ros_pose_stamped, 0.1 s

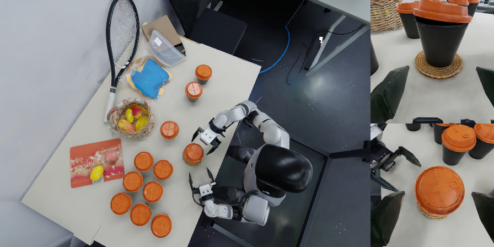R 258 -5 147, 24 77 -59, 95 -30 -2, 81. L 218 92 56, 64 -75 -17, -76 -65 0, 81. Camera 277 126 955, 11 -24 -96, -91 -41 0
right_pose: {position: {x: 0.2579, y: -0.0055, z: 0.1466}, orientation: {x: -0.723, y: -0.524, z: -0.360, w: 0.272}}
right_gripper: {position: 0.0810}
left_pose: {position: {x: 0.2177, y: 0.0917, z: 0.0558}, orientation: {x: 0.697, y: -0.318, z: 0.584, w: 0.268}}
left_gripper: {position: 0.0811}

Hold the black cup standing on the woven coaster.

right_pose: {position: {x: 0.2594, y: -0.0058, z: 0.1468}, orientation: {x: -0.723, y: -0.524, z: -0.362, w: 0.269}}
right_gripper: {position: 0.0816}
left_pose: {position: {x: 0.2179, y: 0.0917, z: 0.0554}, orientation: {x: 0.697, y: -0.317, z: 0.584, w: 0.268}}
left_gripper: {position: 0.0816}
